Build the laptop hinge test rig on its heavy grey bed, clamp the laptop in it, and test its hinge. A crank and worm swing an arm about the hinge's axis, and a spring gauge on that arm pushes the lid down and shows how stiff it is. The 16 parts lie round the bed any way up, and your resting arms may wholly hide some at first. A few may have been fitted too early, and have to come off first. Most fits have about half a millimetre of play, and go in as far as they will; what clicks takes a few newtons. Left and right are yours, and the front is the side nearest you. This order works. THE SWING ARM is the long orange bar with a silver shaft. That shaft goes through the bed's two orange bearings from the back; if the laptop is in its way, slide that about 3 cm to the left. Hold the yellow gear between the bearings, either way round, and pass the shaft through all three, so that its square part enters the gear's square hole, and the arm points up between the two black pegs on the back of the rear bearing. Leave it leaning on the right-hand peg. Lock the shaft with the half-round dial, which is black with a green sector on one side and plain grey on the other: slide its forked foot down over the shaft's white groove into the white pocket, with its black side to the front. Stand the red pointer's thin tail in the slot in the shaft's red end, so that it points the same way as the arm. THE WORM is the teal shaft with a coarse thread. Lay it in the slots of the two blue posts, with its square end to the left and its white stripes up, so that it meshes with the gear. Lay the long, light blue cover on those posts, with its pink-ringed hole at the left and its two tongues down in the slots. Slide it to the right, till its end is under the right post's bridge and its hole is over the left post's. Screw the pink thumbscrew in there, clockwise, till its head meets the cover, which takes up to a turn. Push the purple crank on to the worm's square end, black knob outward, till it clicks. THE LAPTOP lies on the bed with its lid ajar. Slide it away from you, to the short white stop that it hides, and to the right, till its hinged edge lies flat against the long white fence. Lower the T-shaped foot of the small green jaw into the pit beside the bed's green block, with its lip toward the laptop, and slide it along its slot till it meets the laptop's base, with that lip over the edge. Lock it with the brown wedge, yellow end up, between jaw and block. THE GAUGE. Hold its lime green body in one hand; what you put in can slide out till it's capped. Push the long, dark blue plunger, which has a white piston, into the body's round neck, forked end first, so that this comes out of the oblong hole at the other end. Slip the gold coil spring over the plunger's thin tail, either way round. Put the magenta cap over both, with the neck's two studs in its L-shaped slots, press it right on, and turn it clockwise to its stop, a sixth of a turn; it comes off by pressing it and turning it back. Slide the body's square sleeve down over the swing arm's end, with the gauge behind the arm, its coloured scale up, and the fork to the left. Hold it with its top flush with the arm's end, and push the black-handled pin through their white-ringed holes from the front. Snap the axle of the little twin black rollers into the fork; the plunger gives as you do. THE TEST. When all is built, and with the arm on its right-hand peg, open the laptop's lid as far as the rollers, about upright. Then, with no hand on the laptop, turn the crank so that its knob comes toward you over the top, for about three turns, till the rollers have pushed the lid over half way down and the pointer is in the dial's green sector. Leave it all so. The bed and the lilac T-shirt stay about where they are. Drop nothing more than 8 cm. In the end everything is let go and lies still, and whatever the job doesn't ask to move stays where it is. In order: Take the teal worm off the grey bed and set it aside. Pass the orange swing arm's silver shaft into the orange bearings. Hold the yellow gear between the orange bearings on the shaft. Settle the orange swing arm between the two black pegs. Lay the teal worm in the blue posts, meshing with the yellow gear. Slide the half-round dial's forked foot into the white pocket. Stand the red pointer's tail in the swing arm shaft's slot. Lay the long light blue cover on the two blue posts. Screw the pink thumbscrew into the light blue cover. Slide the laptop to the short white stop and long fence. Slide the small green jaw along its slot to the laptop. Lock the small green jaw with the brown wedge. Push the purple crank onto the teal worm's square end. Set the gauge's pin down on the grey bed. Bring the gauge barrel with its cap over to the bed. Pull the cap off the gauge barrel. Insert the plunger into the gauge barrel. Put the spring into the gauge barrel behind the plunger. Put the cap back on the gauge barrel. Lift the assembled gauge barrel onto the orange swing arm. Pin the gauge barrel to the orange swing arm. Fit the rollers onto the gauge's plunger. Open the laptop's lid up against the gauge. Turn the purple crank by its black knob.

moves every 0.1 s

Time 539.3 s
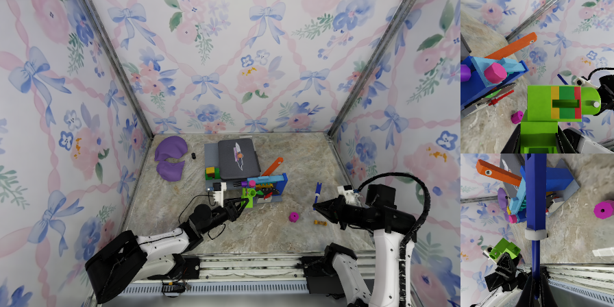C553 R575661320432557546542582461006 L518674331584501554532418452030

R432439489476476538494
R434439490473474535494
R436438491470473530494
R437437490469473526494
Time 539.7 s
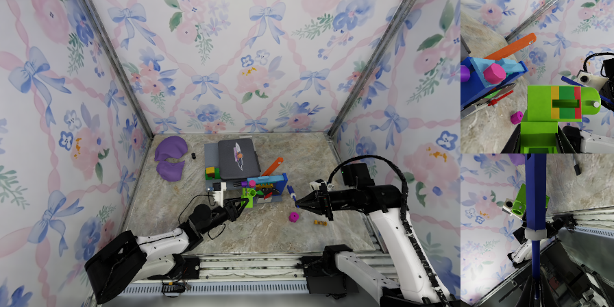C553 R555647315409540504532577445006 L518673331584501554532418452030

R439437489469474521494
R442440489470474517494
R453453493476479513494
R463464496481484510494
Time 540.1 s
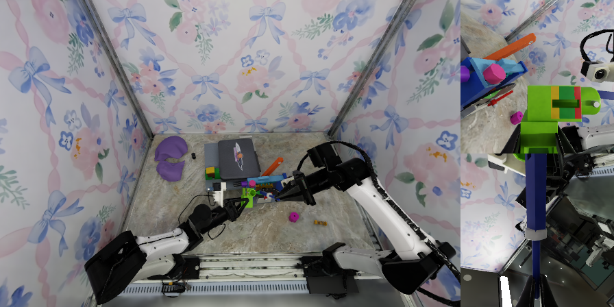C553 R536635314408525469540560431006 L518673331584501554532418452030

R478479499489491508494
R488487501496495506494
R495489501500497506494
R497491499502498505494
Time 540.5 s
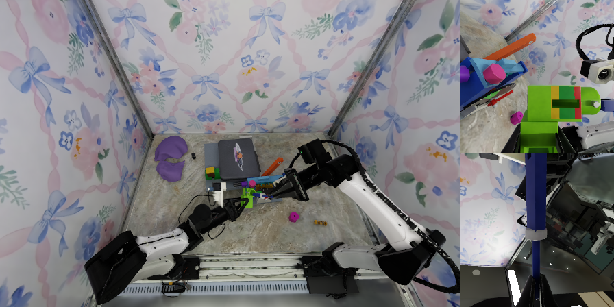C553 R532633315409520463542554427006 L518673331584501554532418452030

R498491498502498505494
R499491497503498504494
R499492496503498504494
R499492496503498504494
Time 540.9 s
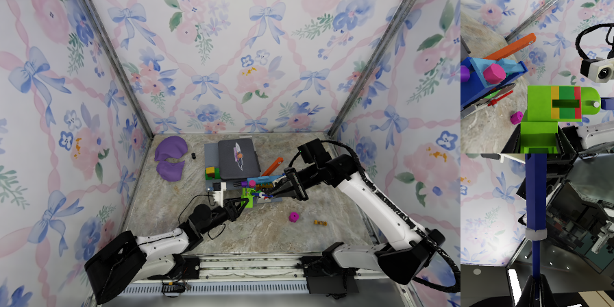C553 R532633315409519463541555427006 L518673331584501554532418452030

R500492497503498504494
R500493497502498503494
R501495498
R501496498
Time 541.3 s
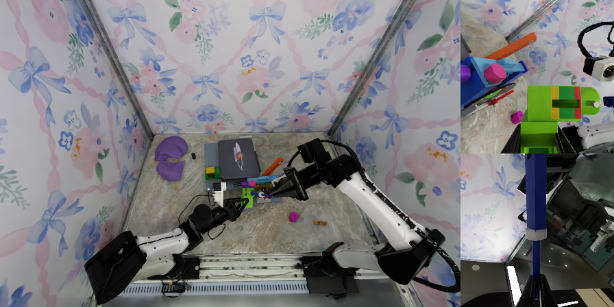C553 R532632315409517462541557429006 L518673331584501554532418452030

R500497499
hold
hold
hold
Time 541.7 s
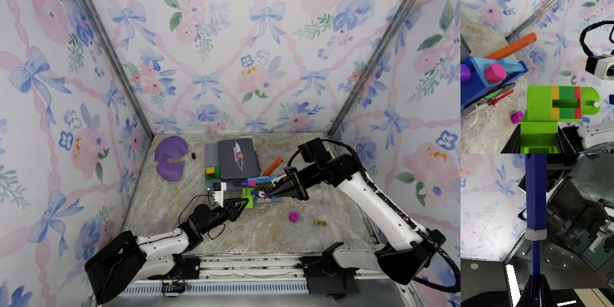C553 R532631314409517462541558429006 L518673331584501554532418452030

hold
hold
hold
hold
R502504502
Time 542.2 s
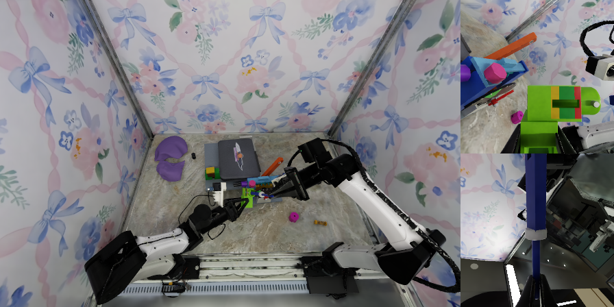C553 R532631314409517461541558429006 L518673331584501554532418452030

R504506503501500499494
R504506504
R505507504501499499494
R506508504502499500494
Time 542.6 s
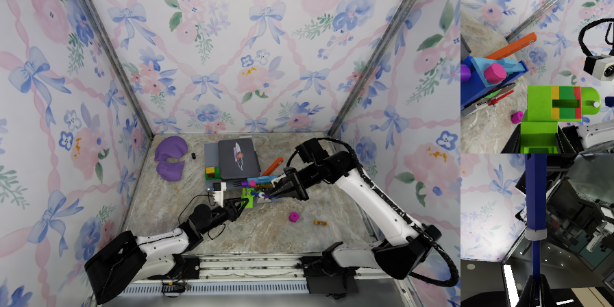C553 R532632314410518460543559431006 L518673331584501554532418452030

R506508504
R505507502
R503505502
R502504502
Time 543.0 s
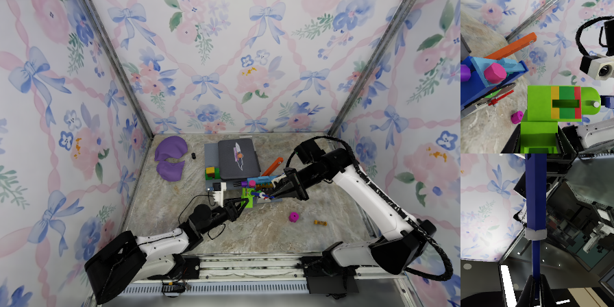C553 R533634315411519459543560433006 L518673331584501554532418452030

R502503503
R502503503
R502503503
R502503503
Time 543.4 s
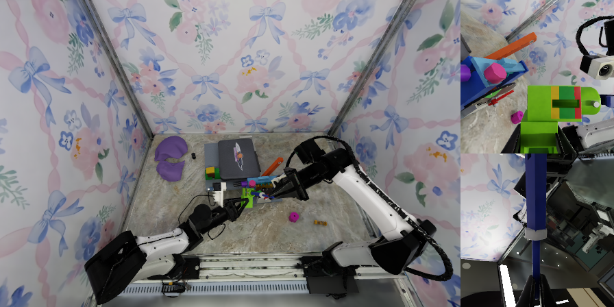C553 R533634315411519459543561433006 L518673331584501554532418452030

R502503503
R501503503
R501503502
R500503500
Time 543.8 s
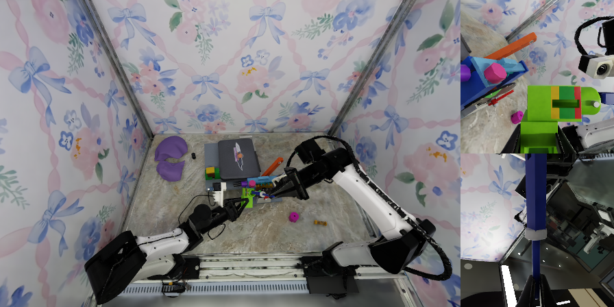C553 R533634316410518460543560432006 L518673331584501554532418452030

R500502500
hold
hold
R499499499500499500494
R499499499
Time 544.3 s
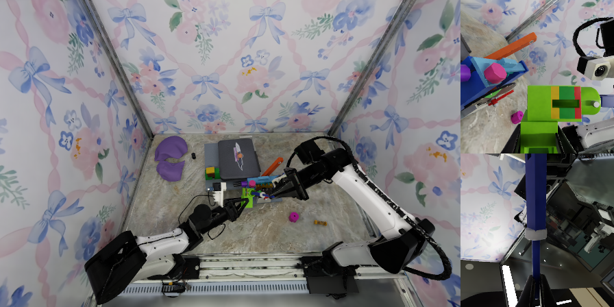C553 R533635316410518460543559432006 L518673331584501554532418452030

R499499499
R499498499
R499497499
R499497499
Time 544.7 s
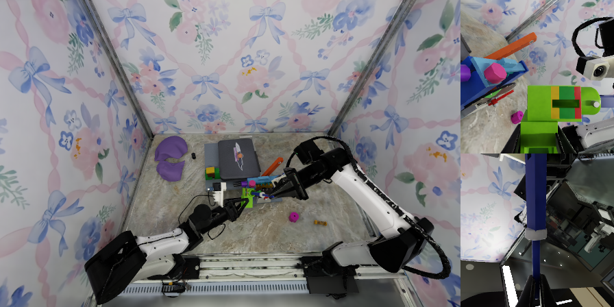C553 R533635316410518459543559432006 L518673331584501554532418452030

R500497500
hold
hold
hold
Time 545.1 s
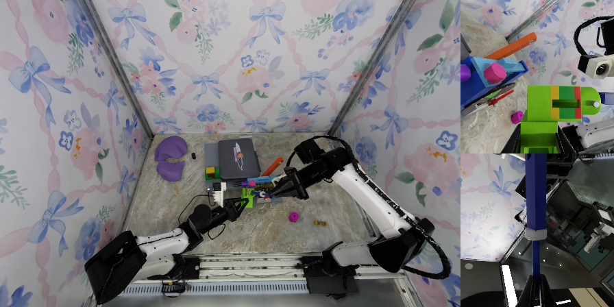C553 R533634316410518460543560432006 L518673331584501554532418452030

R499504501
R498506503
R498507504
R497509505
R496511505
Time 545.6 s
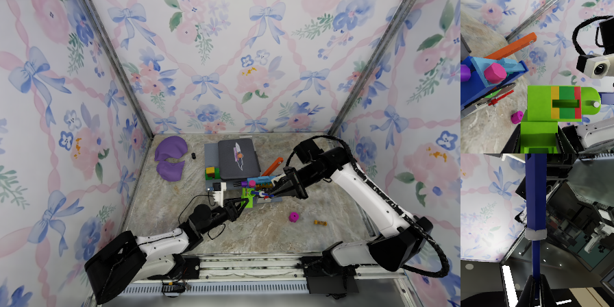C553 R533635317410518460543559432006 L518673331584501554532418452030

R497511505
R497511505
R496511505
R496512505
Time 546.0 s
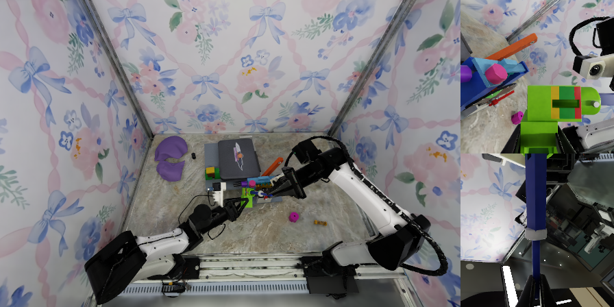C553 R532636318410518459543559432006 L518674331584501554532418452030

R496512505
R496512506
R496512505
R496512506
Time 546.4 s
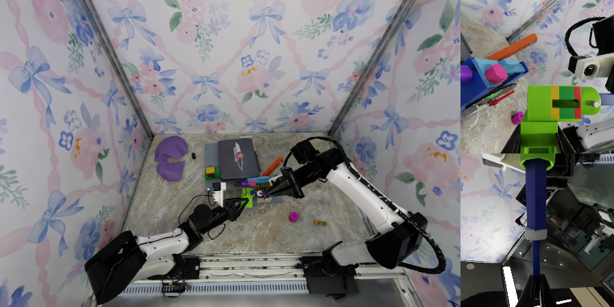C553 R532638319410517459542559431006 L518674331584501555532418452030

R495513506
R496512505
R496513506
R495513506
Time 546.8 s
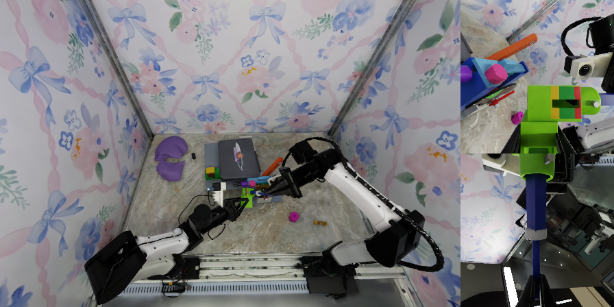C553 R531640320410517459542559431006 L518674331584501555532418452030

R496513505
R496513506
R496513506
R496513505
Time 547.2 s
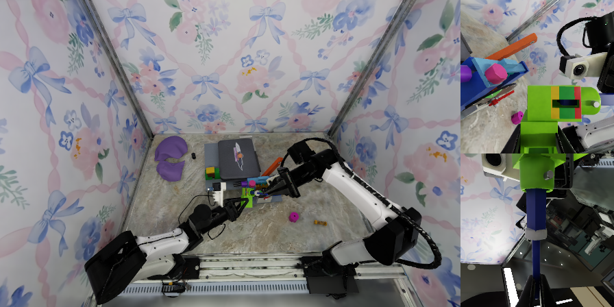C553 R530642321410517459542559431006 L518674331584501554532418452030

R496511504
R497509503
R498507502
R498507502
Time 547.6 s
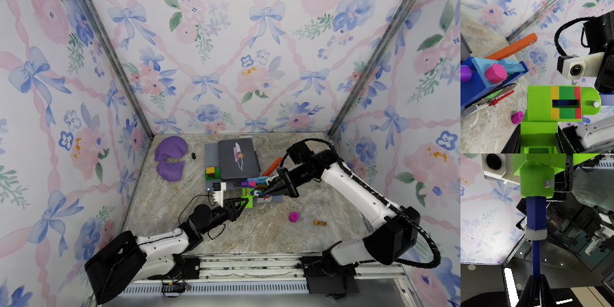C553 R530643321410517459542559431006 L518674331584501554532418452030

R498507502
R498506502
R499505501
R499504501
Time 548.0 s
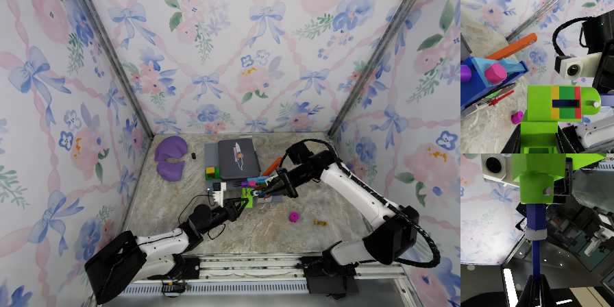C553 R530644322410517459542559431006 L518674331584501554532418452030

R500503501
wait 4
R500502500
R499503501
R499505502
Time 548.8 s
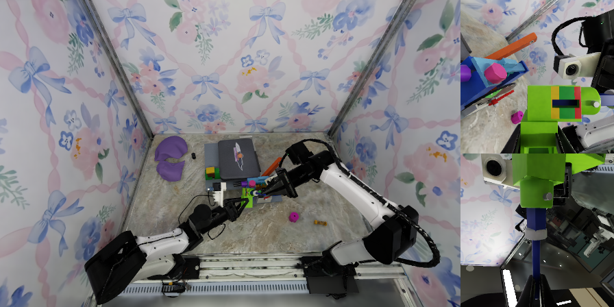C553 R529645322410518459543559432006 L518674331584501554532418452030

R498506503
R498506504
R498506504
R499504503
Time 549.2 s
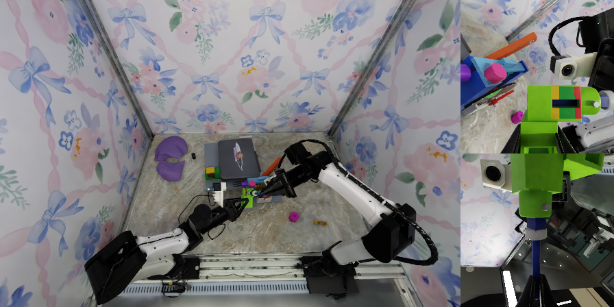C553 R529646323411518459543559432006 L518674331584501554532418452030

R499502502
R500501502
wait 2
R499503503
R498505504
R498507505
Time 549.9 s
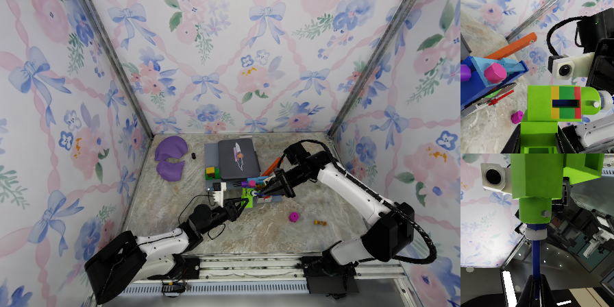C553 R528647323411518459543559432006 L518674331584501554532418452030

R498508506
R498508506
R498508506
R498508506
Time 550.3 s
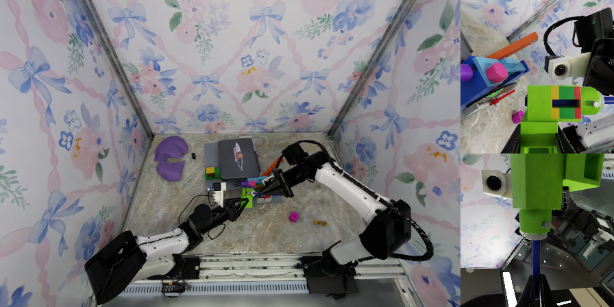C553 R528649324411518459543559432006 L518674331584502554533418453030

R497509506
R497509506 L501498499
R497509507 L501498499
R497509507 L501497499
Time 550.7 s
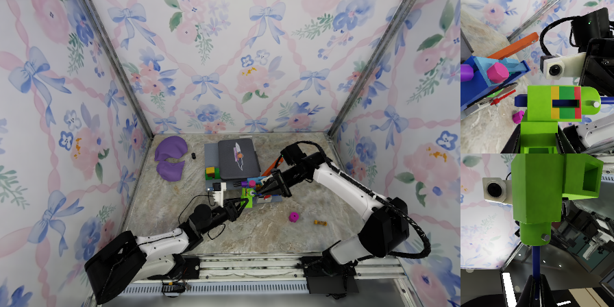C553 R527651326411518459543559432006 L518674331584502554533419452030

R498509507 L501498499
R498508506 L501498499
R498509506 L501498500
R498509506
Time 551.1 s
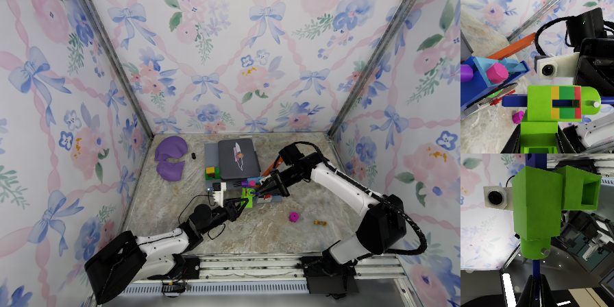C553 R526653327411518459543559432006 L518674331584502554533419452030

R498509507
R498510507
R498509506
R499507505
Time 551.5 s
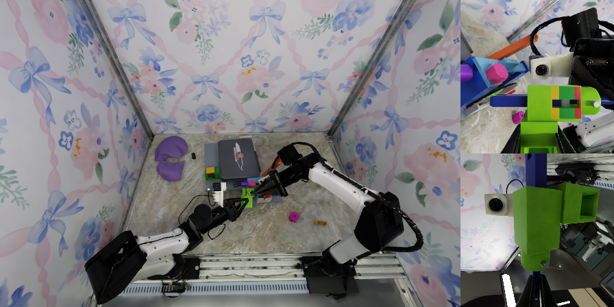C553 R525656328411518459543560432006 L518674331584502554533419452030

R500505504
R500504503
R500503502
R500503502
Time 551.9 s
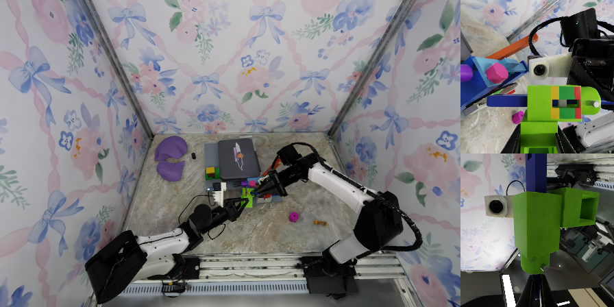C553 R525656329411518459543560432006 L518674331584502554533418452030

R501503502
R500502502
R500502501
hold
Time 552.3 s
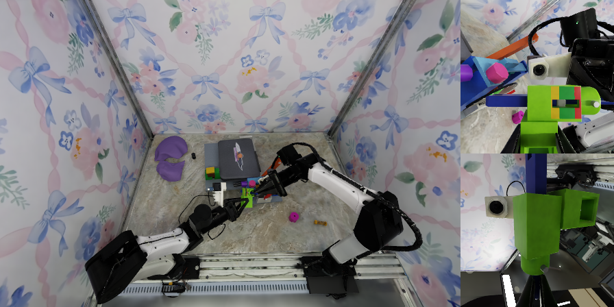C553 R525656329411518459543560432006 L518674331584502554533418452030

hold
R500501500499500499514
R500501500499500499510
R500501500500500499507
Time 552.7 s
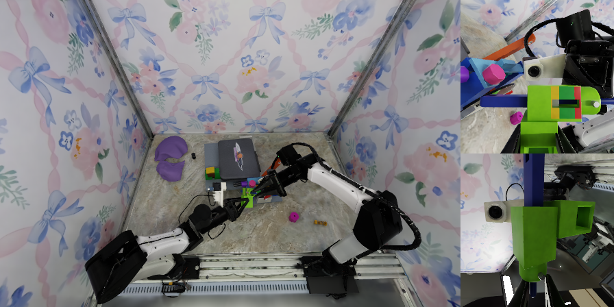C553 R525657329411518459543559432017 L519673331584500554531418451030

R501498499 L499502500
R501498499 L499502501
R501498499 L499502501
R501498499 L499502500
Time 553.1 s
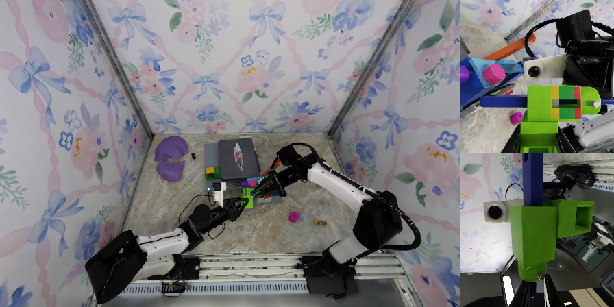C553 R525657329411518459544559432016 L519673331584500554531418452030

R500498499 L499502501
R500497500 L499502501
R500497500
R500497501
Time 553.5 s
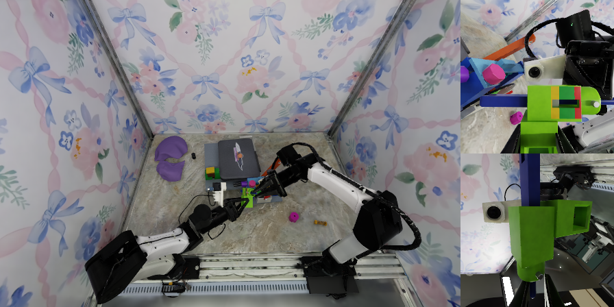C553 R525657329411519459544558432016 L519673331584500554531418451030

R500497500 L500502500
R500498500 L500502500
L500503501
L500503501
L500503501
L500503501
L500502501
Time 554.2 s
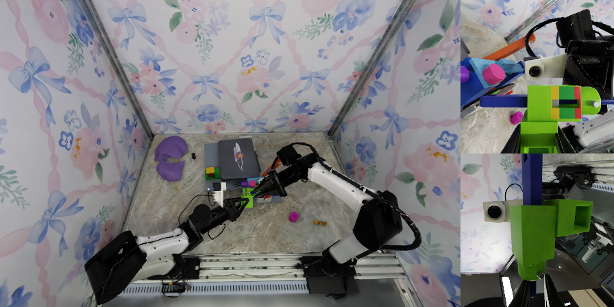C553 R525657329411519459544559432016 L518673331584501554531418452030

L500502501
hold
hold
R505498501499500500500
R510498502
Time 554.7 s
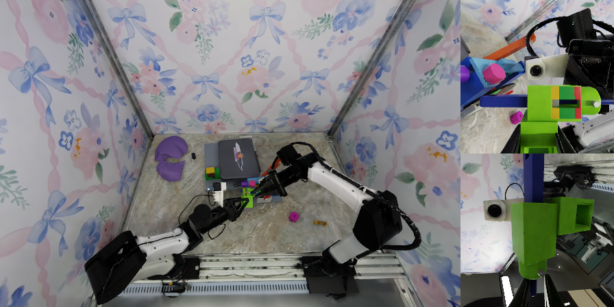C553 R525656329411519459544560433016 L518673331584501554532418452030

R518504504498502494500
R525511503496504489500
R537525499494507476525
R547537496493510466525
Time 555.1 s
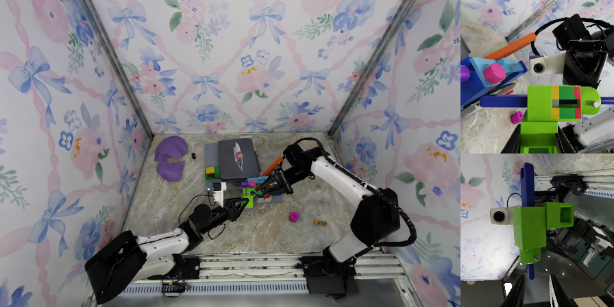C553 R533659332411528464546553429033 L519673331584501554532418452030

R558548492491514455514
R567553488490517448500
R572556484488520444500
R574559485487523443500
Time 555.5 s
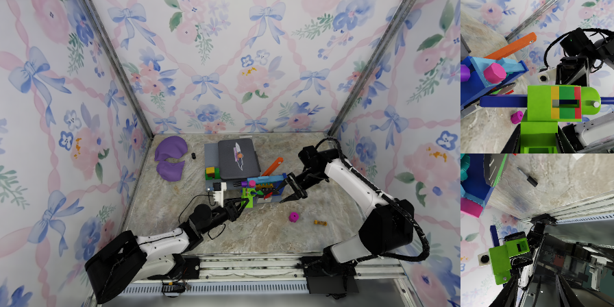C553 R550672332427564476551528419040 L519673331584501554532418452030

R576561487488526442500
R578561489491527442500
R580558491496528442500
R580556495501528442500
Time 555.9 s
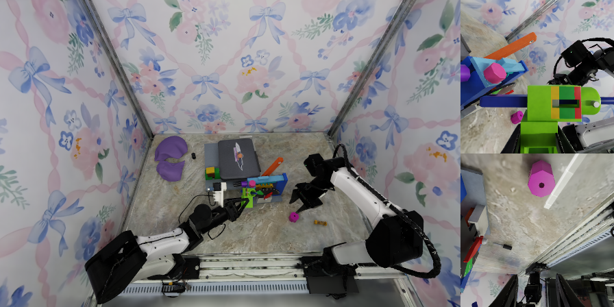C553 R570689329464592483538498408040 L519673331584501554532418452030

R578553497507527445500
R575550499511526448500
R566542499513522456500
R557534501514519462500
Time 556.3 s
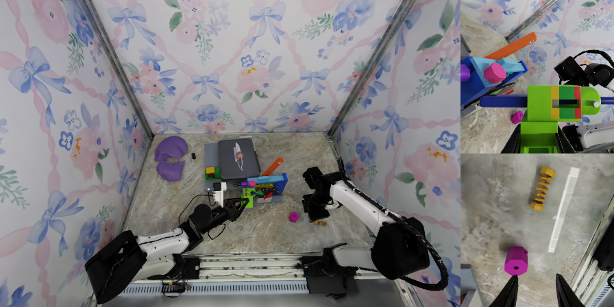C553 R588704326504600492516491402040 L519673331584501554532418452030

R544523503513514470500
R535516503511511476500
R524508504508508484500
R518503502506506488500
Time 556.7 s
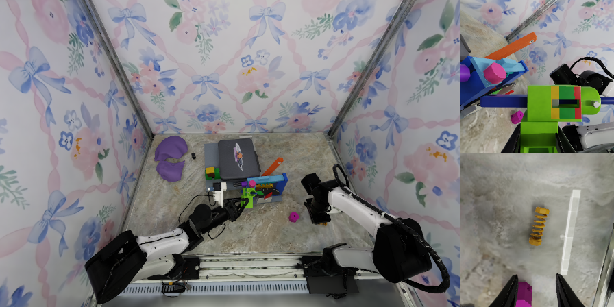C553 R596710326521598498507497400040 L519673331584501554532418452030

R514501501504504491500
R512501498503503492500
R511501497502502493500
R511501496501502493500
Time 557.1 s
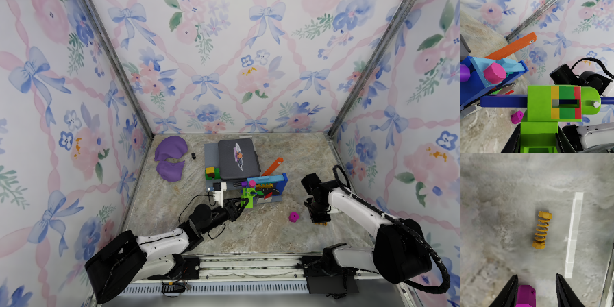C553 R597710327523597500505499400040 L519673331584501554532418452030

R509501496501502494500
R506500498501501496500
R504500498
hold
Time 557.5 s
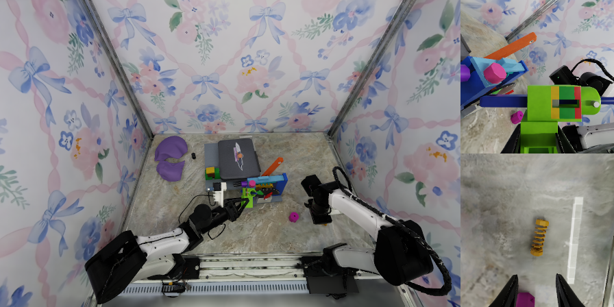C553 R599710326528596501504500400040 L519673331584501554532418452030

hold
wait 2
R501506500499503501500
R502512500499506501500
R503520500499509501500
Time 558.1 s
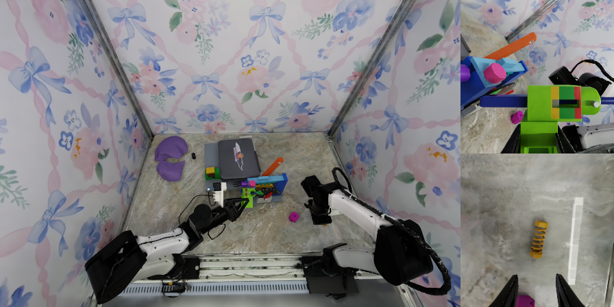C553 R599711326528596501502500400040 L519673331584501554532418452030

R503523501499510501500
R503522502500510501500
R501516505501508502500
R500513505501507502500
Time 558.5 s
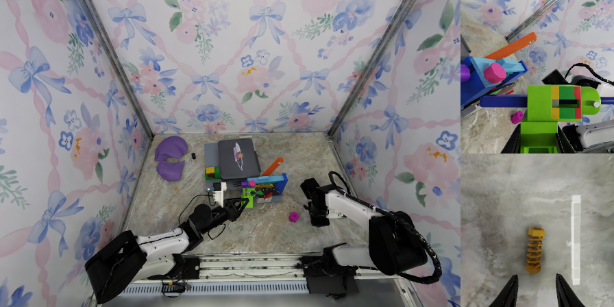C553 R601717326529596497494499400040 L519673331584501554532418452030

R500512504501507502500
R500513502500507502500
R500513500500506502500
R500510500500505502500
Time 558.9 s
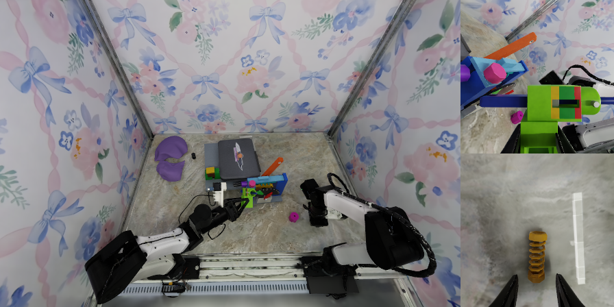C553 R601720326529596497489500401040 L519673331584501554532418452030

R499510500499505503500
R500510501499505503500
R499509500499504503500
R498506499499503503500
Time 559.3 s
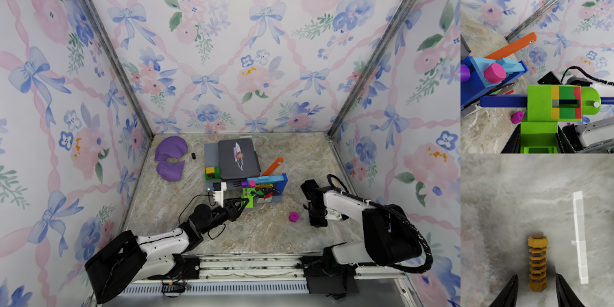C553 R602722327529596496486501401040 L519673331584501554532418452030

R497504499499502503500
R497503499499502503500
R497503499498502503500
R497503498498502503500
